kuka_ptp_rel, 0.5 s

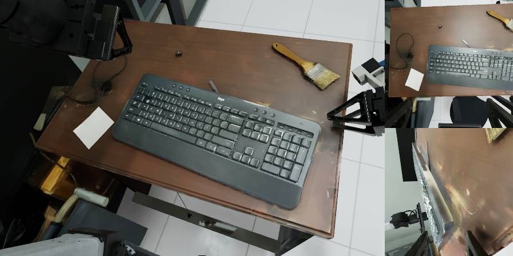R joints -1 143 105 -74 -60 -33, 405 -91 43, -17 87 -46, 23 -42 -88, 47. L joints 13 77 97 -83 5 11, 278 279 316, 47 1 -88, 1 -100 -1, 93. Camera 72 9 570, 39 31 -87, 35 -92 -17

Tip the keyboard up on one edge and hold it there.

R: PTP_REL {A1 0.33, A2 0.67, A3 0.66, A4 -0.13, A5 -0.31, A6 -0.56}
R: GRIP(46.5)
